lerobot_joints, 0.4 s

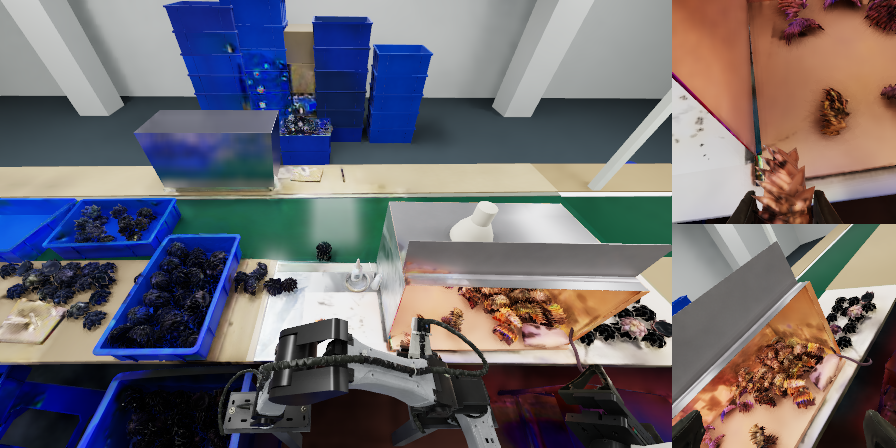R joints -1 8 85 -91 41 36, -55 -340 369, 71 -68 -17, -67 -59 -45, 93. L joints -92 108 73 -50 -51 -81, 117 -131 109, 78 -9 -62, -13 -99 -2, 35. Camera -129 73 805, 71 -2 -71, -2 -100 1
{"right_j1.pos": -1.5, "right_j2.pos": 7.9, "right_j3.pos": 85.0, "right_j4.pos": -90.6, "right_j5.pos": 41.4, "right_j6.pos": 35.8, "right_grip.pos": 100, "left_j1.pos": -92.4, "left_j2.pos": 108.4, "left_j3.pos": 73.4, "left_j4.pos": -49.5, "left_j5.pos": -51.3, "left_j6.pos": -81.3, "left_grip.pos": 37}

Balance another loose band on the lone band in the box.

{"right_j1.pos": -1.5, "right_j2.pos": 7.9, "right_j3.pos": 85.0, "right_j4.pos": -90.6, "right_j5.pos": 41.4, "right_j6.pos": 35.8, "right_grip.pos": 100, "left_j1.pos": -81.6, "left_j2.pos": 113.0, "left_j3.pos": 81.4, "left_j4.pos": -38.3, "left_j5.pos": -40.9, "left_j6.pos": -59.5, "left_grip.pos": 12}
